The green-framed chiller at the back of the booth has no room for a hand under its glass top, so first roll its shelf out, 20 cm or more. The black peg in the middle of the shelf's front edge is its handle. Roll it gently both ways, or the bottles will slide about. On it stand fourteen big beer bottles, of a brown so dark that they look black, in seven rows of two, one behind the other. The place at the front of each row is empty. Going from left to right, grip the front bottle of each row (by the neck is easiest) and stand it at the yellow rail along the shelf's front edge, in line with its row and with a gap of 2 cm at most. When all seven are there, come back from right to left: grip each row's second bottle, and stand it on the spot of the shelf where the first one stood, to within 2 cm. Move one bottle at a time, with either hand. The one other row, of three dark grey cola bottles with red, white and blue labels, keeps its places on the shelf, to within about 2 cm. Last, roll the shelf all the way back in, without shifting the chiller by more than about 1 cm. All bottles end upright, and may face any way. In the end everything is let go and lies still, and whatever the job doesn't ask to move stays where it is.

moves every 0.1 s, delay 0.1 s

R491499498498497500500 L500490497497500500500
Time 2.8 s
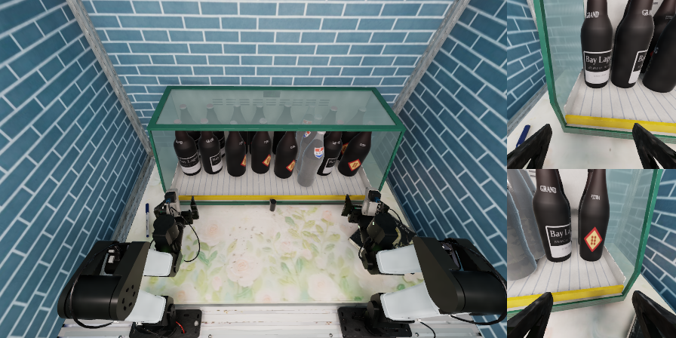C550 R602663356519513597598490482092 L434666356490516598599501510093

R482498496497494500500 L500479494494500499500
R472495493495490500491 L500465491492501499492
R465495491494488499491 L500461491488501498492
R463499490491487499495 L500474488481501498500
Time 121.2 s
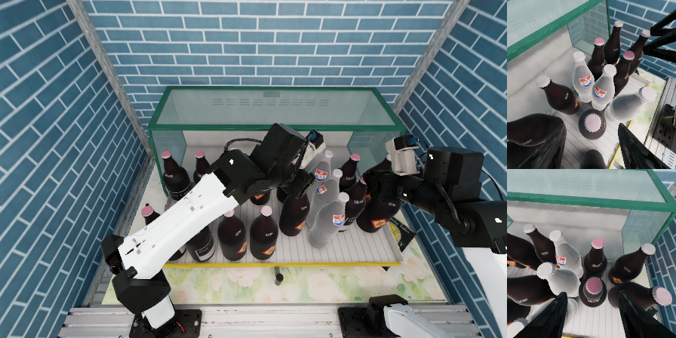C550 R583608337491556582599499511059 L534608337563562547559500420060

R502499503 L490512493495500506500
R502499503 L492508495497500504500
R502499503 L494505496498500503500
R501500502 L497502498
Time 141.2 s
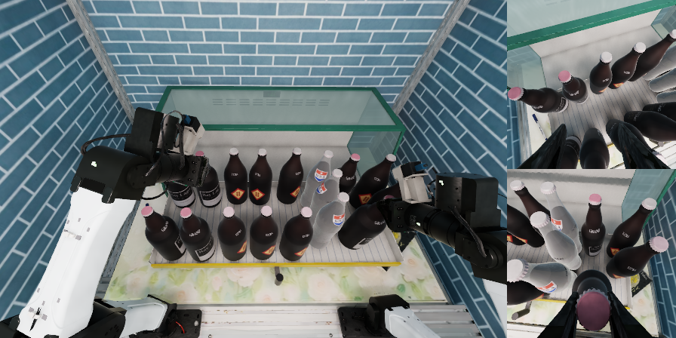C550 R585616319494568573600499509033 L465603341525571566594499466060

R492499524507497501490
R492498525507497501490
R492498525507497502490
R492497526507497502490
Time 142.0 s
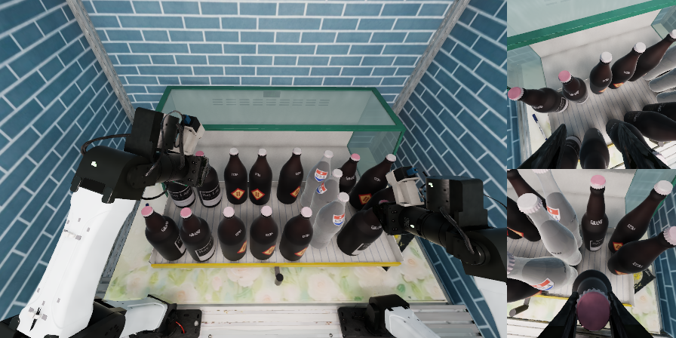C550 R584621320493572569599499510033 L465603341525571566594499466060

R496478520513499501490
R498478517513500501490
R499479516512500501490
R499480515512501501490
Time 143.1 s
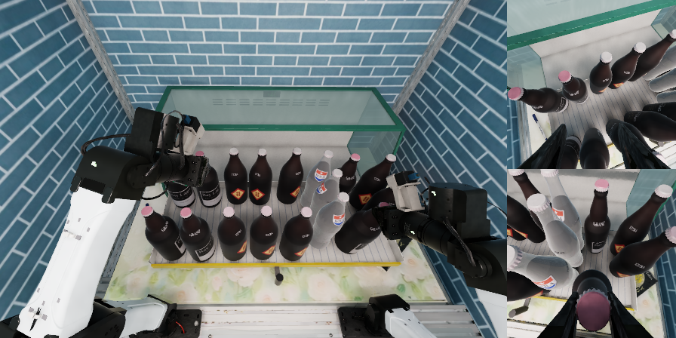C550 R584622317492568573599499512033 L465603341525571566594499466060

R497508526496500499490
R497512530492500499490
R497513529491500498490
R499508511496500499490
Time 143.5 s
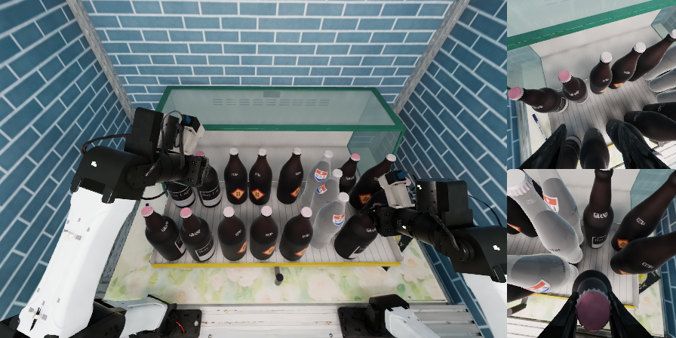C550 R584627322493575566599499512033 L465603341525571566594499466060

R500513494497500499490
R503522478493500499490
R504531467489500498490
R505536464486500498490
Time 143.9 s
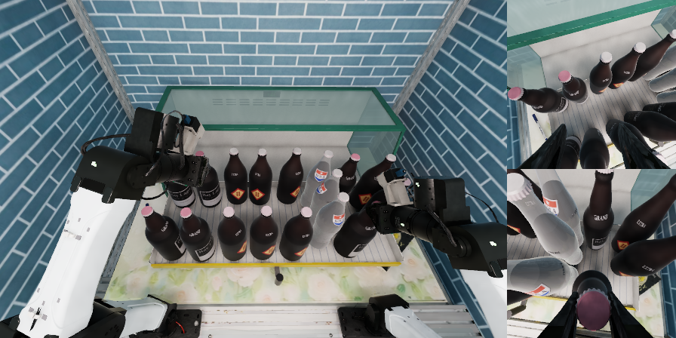C550 R584627320492573568599499512033 L465603341525571566594499466060

R504535470484500498490
R503535476483500498490
R503535480482500498490
R503535481482500497490
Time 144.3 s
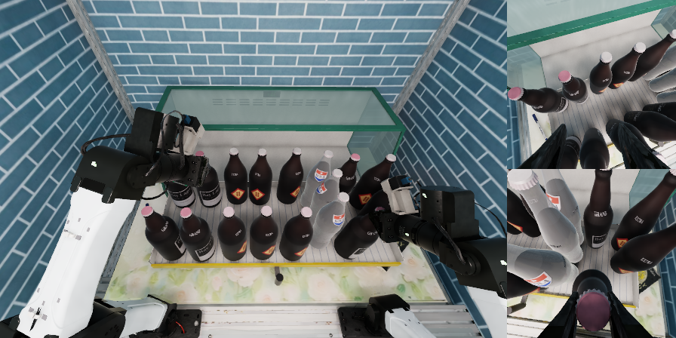C550 R584627317492572569599499512033 L465603341525571566594499466060

R503535481482500497490
R503535481482500497490
R503535481482500498490
R503534481482500498490
R501518489491500499527
R500503497498500500527
R500492497500500500524
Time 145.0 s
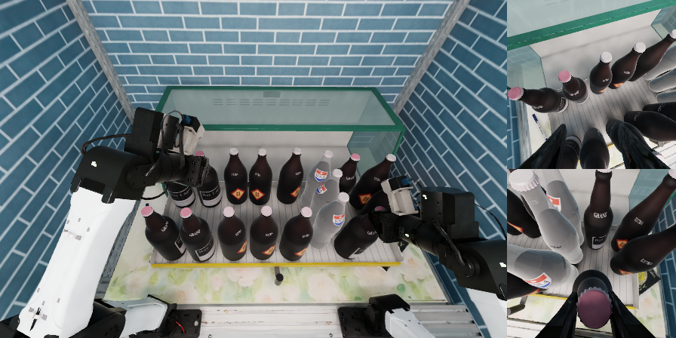C550 R584627318492571570599499512047 L465603341525571566594499466060

R501481496503501501500
R506470497505502501500
R511463501507503502500
R522474508504509501500
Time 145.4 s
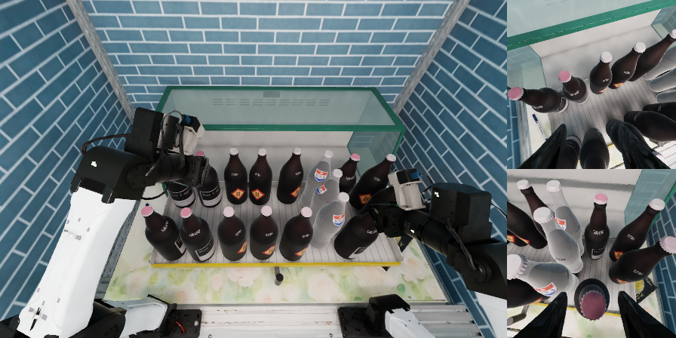C550 R585614320493559580599498510059 L465603341525571566594499466060

R527488514500512501500
R523503513495510501500
R525507515494511501500
R527504516496512501500
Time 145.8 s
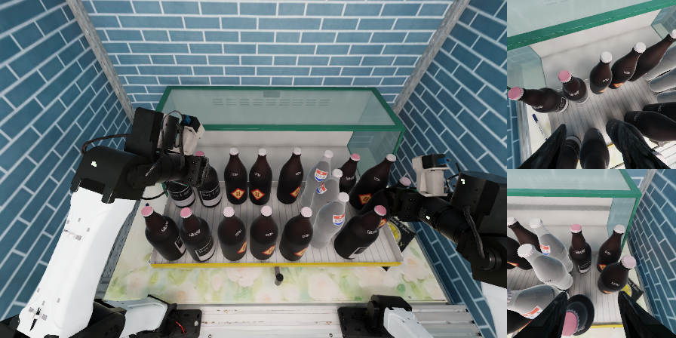C550 R595609327504554584600498496059 L465603341525571566594499466060

R527502514497512501500
R526502513497511502500
R522503510497510502500
R519504508497509502500
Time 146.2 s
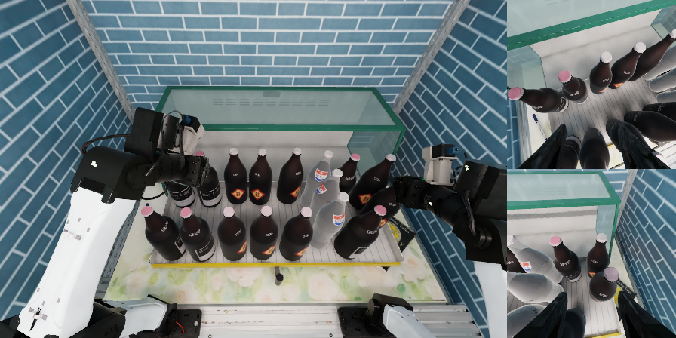C550 R603607333514552584599498485059 L465603341525571566594499466060

R515505505496508502500
R515506502496508503500
R513506500495508503500
R510510498494507503500
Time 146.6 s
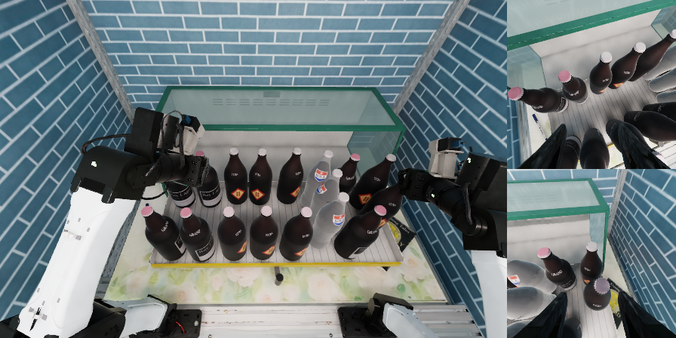C550 R607606336518549585598498480059 L465603341525571566594499466060

R507514498492505503500
R506517497491505504500
R506520497490505504500
R505519496491504504500
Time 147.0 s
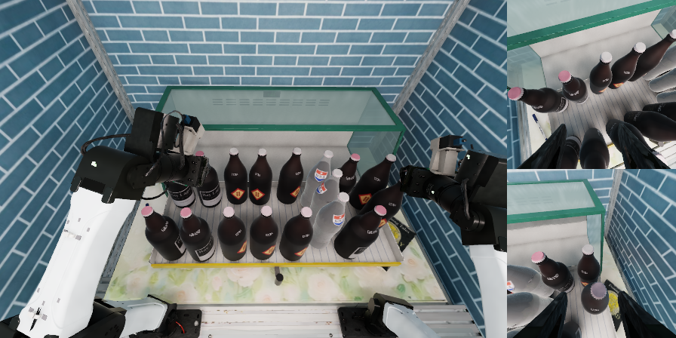C550 R608607338520550584598498478059 L465603341525571566594499466060

R505517494491504504500
R504516493492504504500
R502515492492503504500
R502515492492503503500
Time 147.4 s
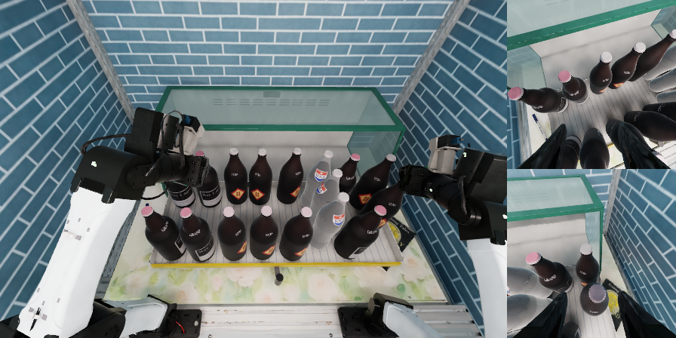C550 R609608339521551583597498477059 L465603341525571566594499466060

R502515492492503503500
R501515492492503503500
R501514492492502503500
R500511492494501502500
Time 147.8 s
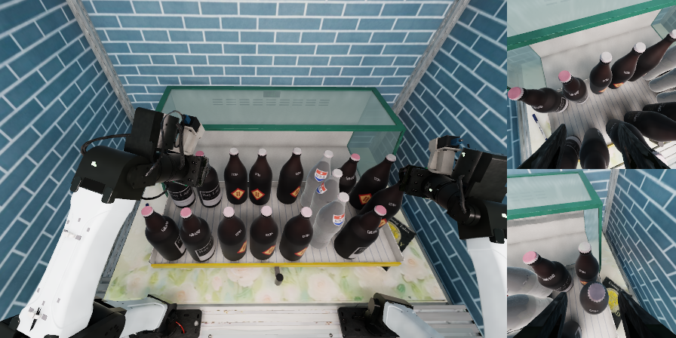C550 R610610339521555581597499475059 L465603341525571566594499466060

R499507494496500501500
R498503496
R499500498
R499498499
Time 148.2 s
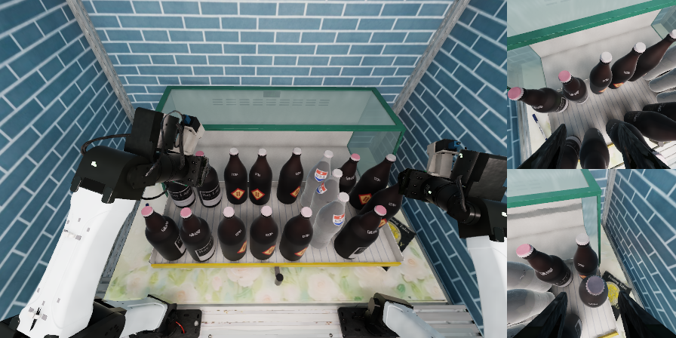C550 R610612337521558578597499475059 L465603341525571566594499466060

R499497500
R499498500
hold
hold
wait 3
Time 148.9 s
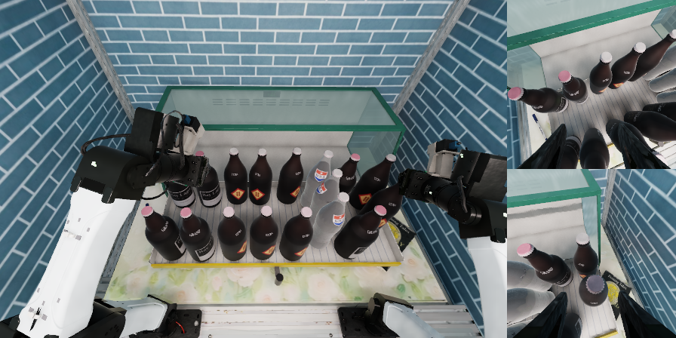C550 R610612337521558579597499475059 L465603341525571566594499466060

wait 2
R502508504497500501500
R503517507494501501500
R506531512489501502500
R507542515485501503500
R507545514485501504500
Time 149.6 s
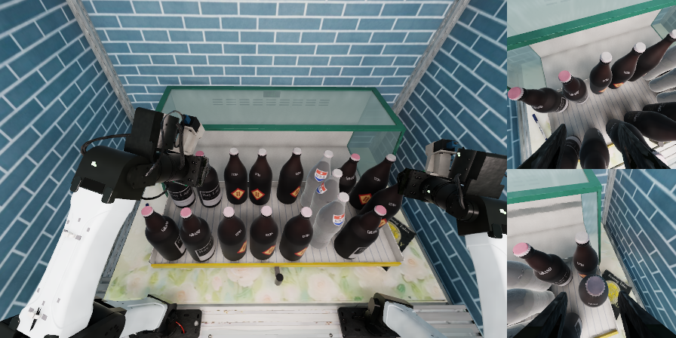C550 R611616339520562576597499474059 L465603341525571566594499466060

R506542511486501504500
R504528505491501502494
R502513502496501501494
R501506500498501500460
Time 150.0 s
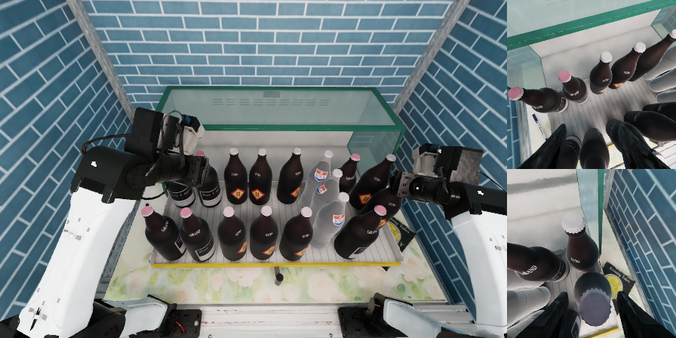C550 R612625342519571568596499474054 L465603341525571566594499466060

R501504500498501500460
R501504500498500500464
R501504500498500500476
R501482503507500499476
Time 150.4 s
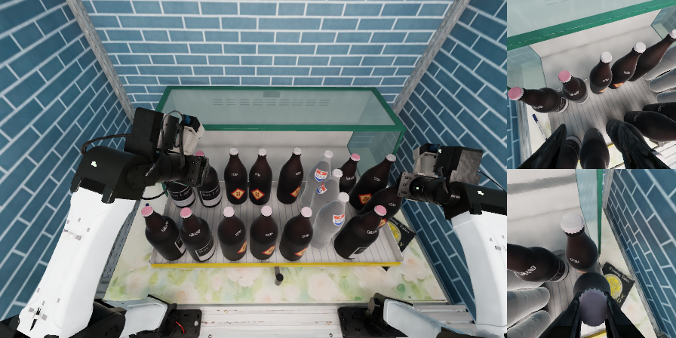C550 R612625342520571568596499473024 L465603341525571566594499466060

R501460505515500496476
R502461505515500496490
R502462505514500496490
R502462505514500496490
R502462505514500496490
R502462505514500496490
R502462505514500496490
R502462505514500496490
R502463506514500496490
R502463508515500496490
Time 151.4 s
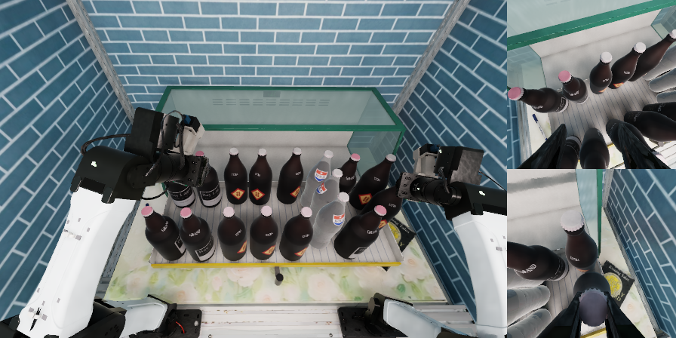C550 R612625340519572567596499473025 L465603341525571566594499466060

R503464511515500496490
R503461512516500496490
R504460512515500496490
R504463506514501497490
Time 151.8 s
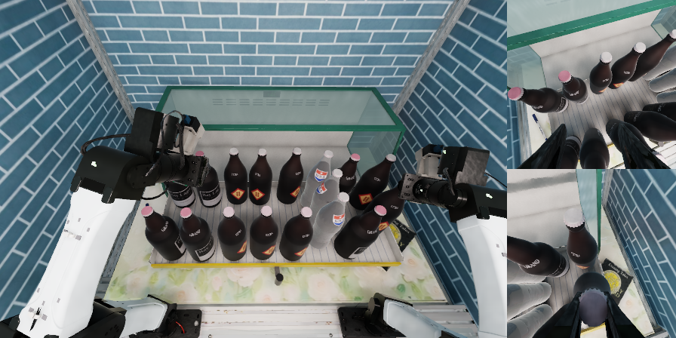C550 R612621339520570568596499473025 L465603341525571566594499466060

R504469499512502497490
R503477490510502498490
R502484485508502498490
R503488484506503498490
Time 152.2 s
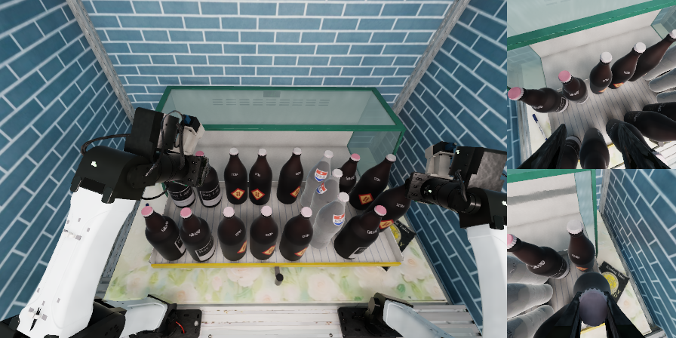C550 R612616333522567571596499471025 L465603341525571566594499466060

R503491488506502498490
R504494496506502498490
R505496502506502498490
R505498508506501498490
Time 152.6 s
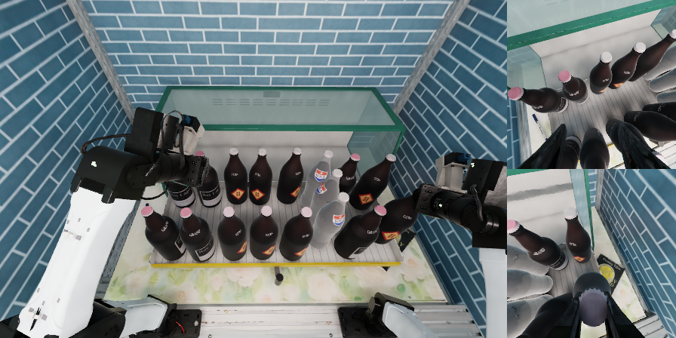C550 R611614324524568570595499469025 L465603341525571566594499466060

R506499511506501499490
R507501512506502499490
R507502514505501499490
R506504514505501498490
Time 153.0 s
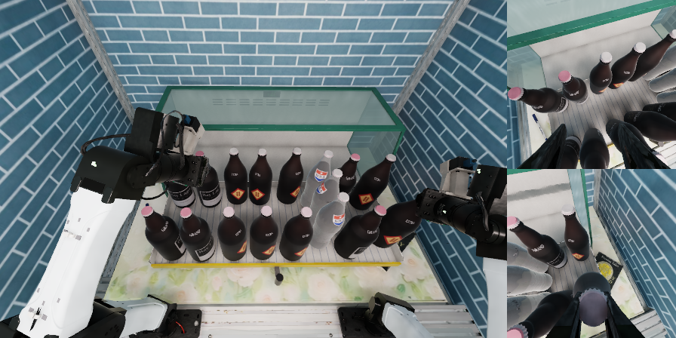C550 R611614321525567570594499467025 L465603341525571566594499466060

R506505514505501499490
R507504516505501498490
R507502519505501499490
R507500521506500498490
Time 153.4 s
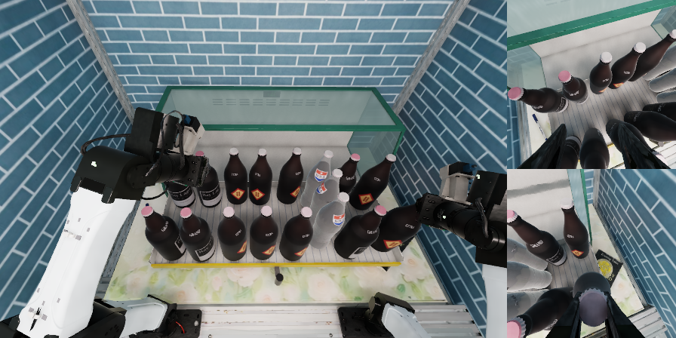C550 R610616318525568569594499467025 L465603341525571566594499466060

R507499522506500498490
R508499523506500498490
R508498523506500498490
R507496522507500498490
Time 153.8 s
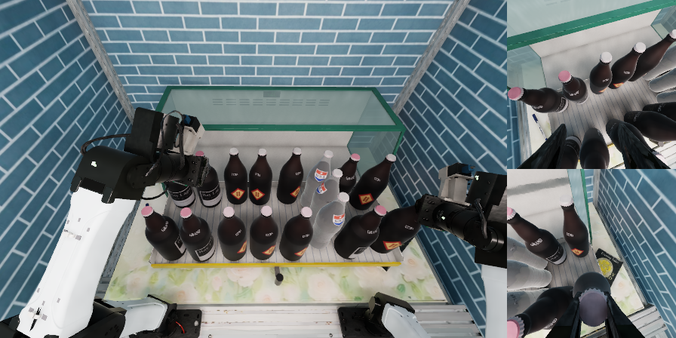C550 R610617318525569568594499467025 L465603341525571566594499466060

R507491522508500498490
R507486521510500497490
R507482520511500497490
R506480518512500496490
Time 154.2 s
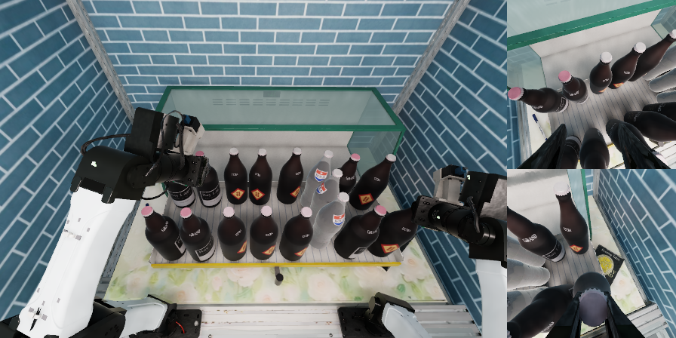C550 R611620319524571566594499467025 L465603341525571566594499466060

R506480517511500496490
R505481516511500497490
R505481516510500497490
R504481515510500497490
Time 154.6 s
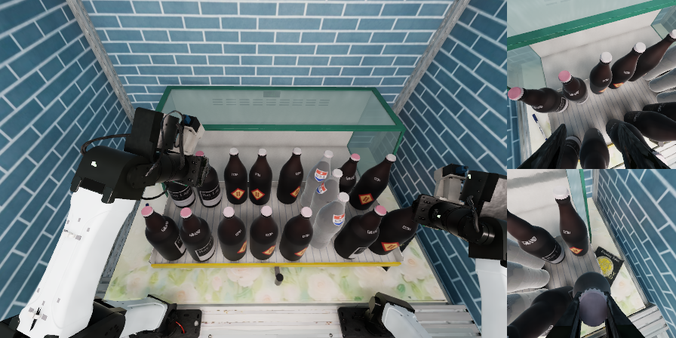C550 R611620320525571566594499466025 L465603341525571566594499466060

R504481515510500497490
R504480514511500496490
R505480514511500496490
R505480514511500496490
R505484505512502496490
R506487497514503495490
R507496504509503497490
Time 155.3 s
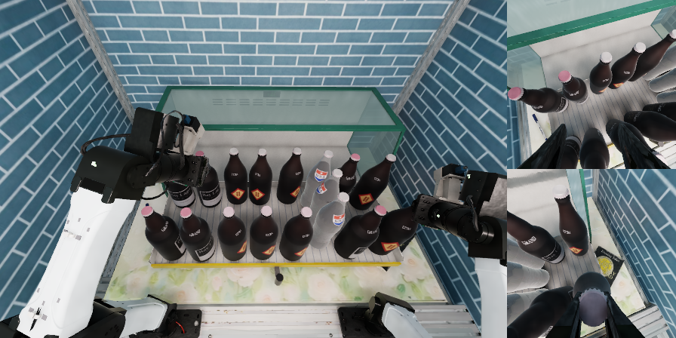C550 R611620320525570567594499466025 L465603341525571566594499466060

R509503513502502500490
R511508524496501501490
R511512527493501502490
R504508512497500501490
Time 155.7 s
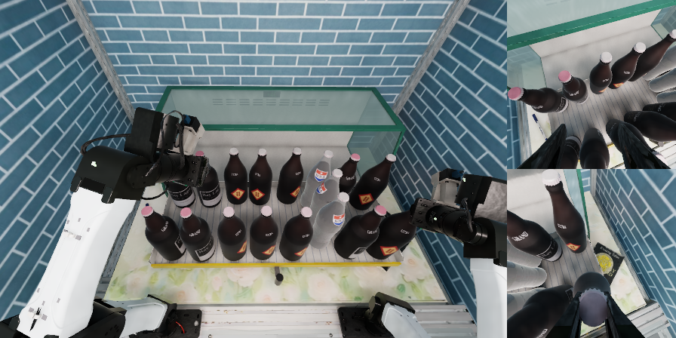C550 R613625322524574563594499465025 L465603341525571566594499466060

R497512496497499501490
R492522480494500502490
R488531469490500503490
R487537464486500504490
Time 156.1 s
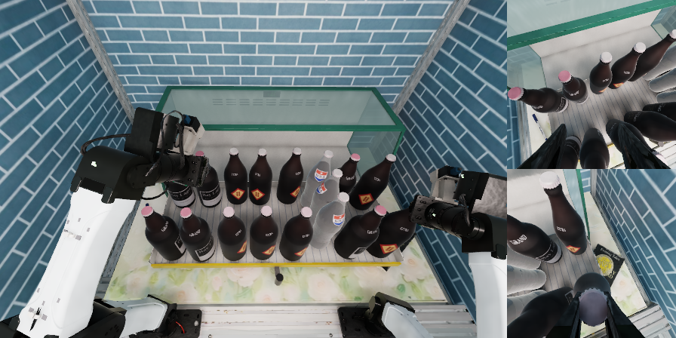C550 R612625320525572565594499465025 L465603341525571566594499466060

R489536470484500505490
R491535476483500505490
R493536480483500505490
R493536480483501505490
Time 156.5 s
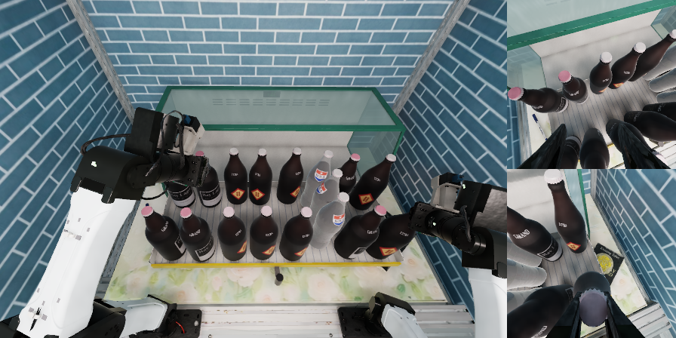C550 R611625318526571566594499465024 L465603341525571566594499466060

R493536480483501506490
R493535480483501506490
R494535480483501506490
R494535481482501506490
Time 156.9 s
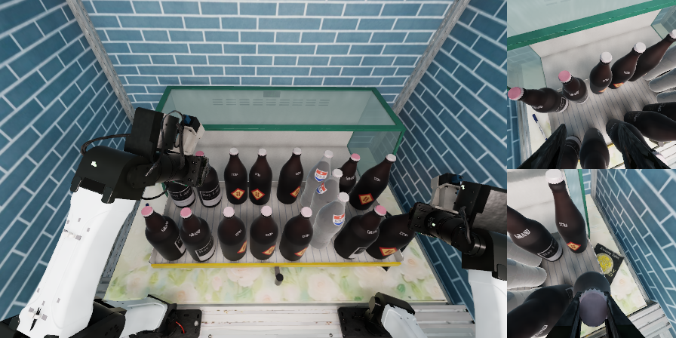C550 R611625317526570566594499465024 L465603341525571566594499466060

R497519489490500503536
R499502497498500501536
R499490497501500500529
R499479497503500499500
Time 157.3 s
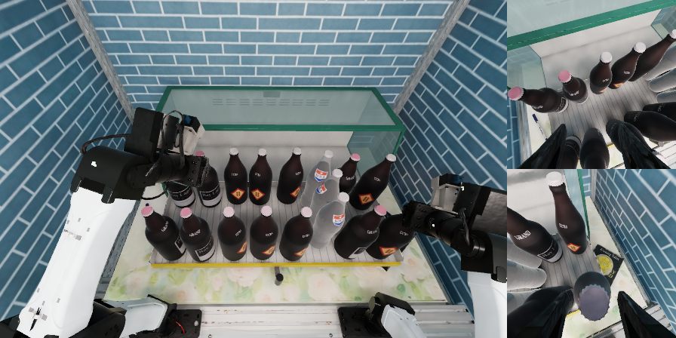C550 R611623319527567569594499465059 L465603341525571566594499466060

R498467505506499498500
R498461515507498498500
R498476527502497499500
R499494535497496501500
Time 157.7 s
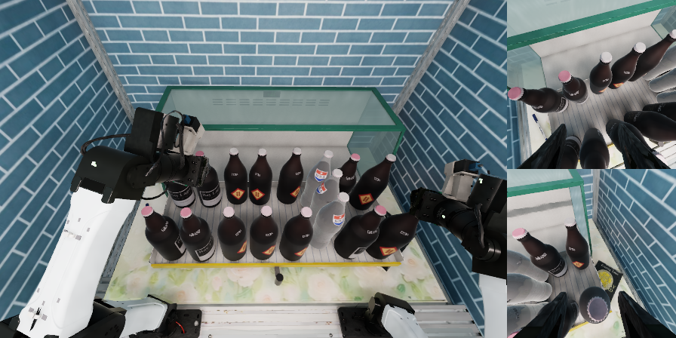C550 R611610323528556578594499466059 L465603341525571566594499466060

R499508538494496502500
R499509538494496501500
R497504538496495501500
R497501538497495500500
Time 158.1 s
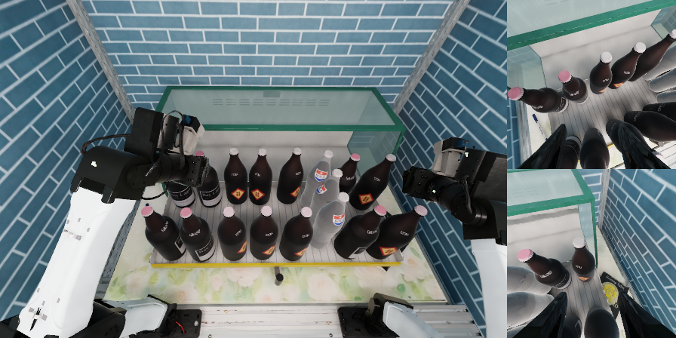C550 R611609340523557579596500472059 L465603341525571566594499466060

R498502523496497500500
R497502520496496501500
R497504518495496501500
R497506519495496501500
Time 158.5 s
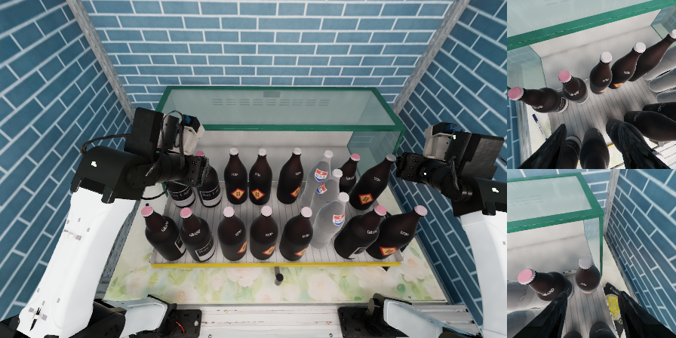C550 R611606350522554581597500474059 L465603341525571566594499466060

R496510518494496501500
R496511513493496501500
R496509509493496501500
R496511505493496501500
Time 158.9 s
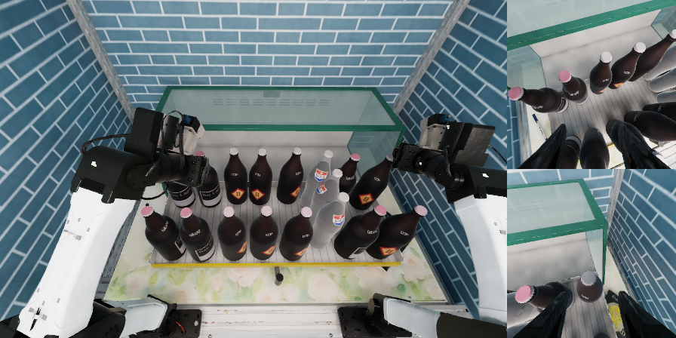C550 R612606357521553582597500475059 L465603341525571566594499466060

R496515502492496501500
R495518501491496501500
R495520502490496501500
R496521502490496501500
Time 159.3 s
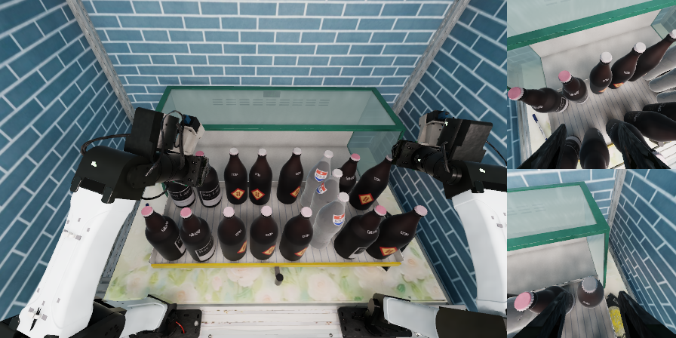C550 R612607359520553582597500476059 L465603341525571566594499466060

R496520501490497501500
R496517498491497501500
R496515496491497501500
R497514495492497501500
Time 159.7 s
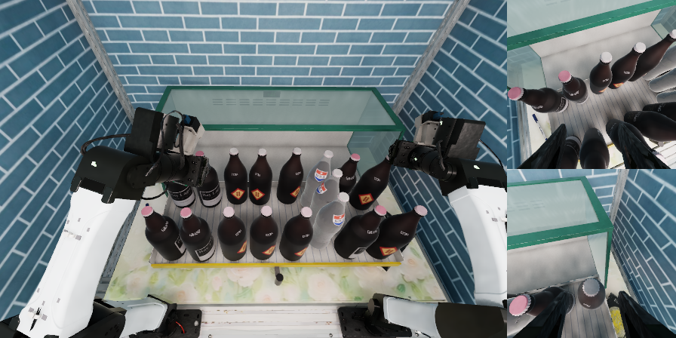C550 R612608360520554581597500476059 L465603341525571566594499466060

R496513495492497501500
R496514495491497501500
R497514495491497501500
R497515493491498501500
R497515492492498501500
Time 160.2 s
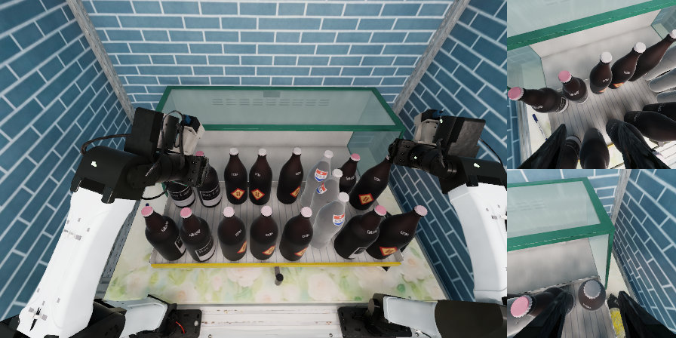C550 R611608361519555581598500478059 L465603341525571566594499466060

R498513492493499501500
R499509494495500501500
R500505496497500500500
R501502499
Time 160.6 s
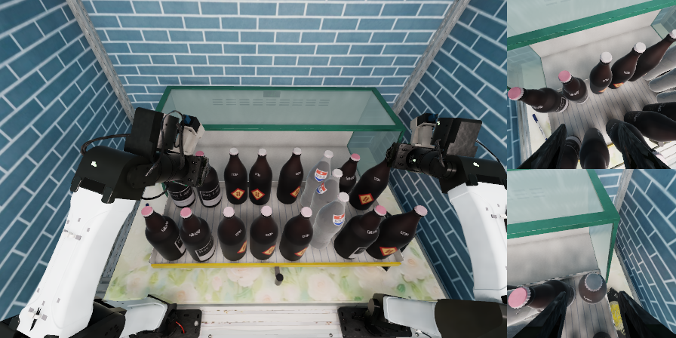C550 R610612359517561578598499479059 L465603341525571566594499466060

hold
hold
R500498501
R500498501
hold
R501498500
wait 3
R501507504498501501500
R502515508496501501500
R504528514492501502500
